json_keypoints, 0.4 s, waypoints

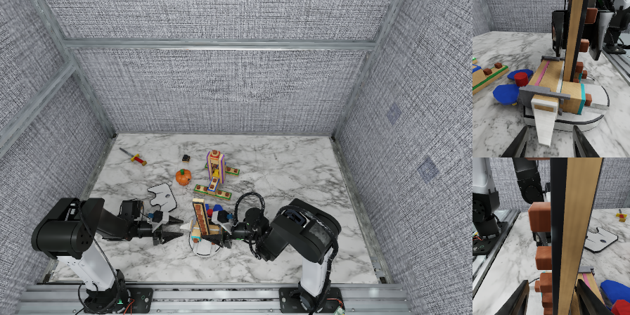R 195 36 98, 10 99 -12, 99 -10 -1, 49. L 220 139 47, 11 -97 -20, -99 -11 0, 44. Camera -128 -60 869, 64 -1 -77, 0 -100 1
{"right": {"points": [183.1, -82.3, 112.0, 160.6, 39.6, 98.0, 229.1, 32.8, 97.2]}, "left": {"points": [207.8, 255.7, 71.3, 188.6, 135.5, 47.1, 252.2, 142.3, 47.2]}}

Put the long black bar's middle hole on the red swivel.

{"right": {"points": [184.6, -81.0, 113.8, 182.7, 39.0, 100.3, 210.0, 36.3, 100.2]}, "left": {"points": [207.6, 255.7, 71.5, 188.1, 135.4, 47.2, 252.3, 142.3, 47.2]}}
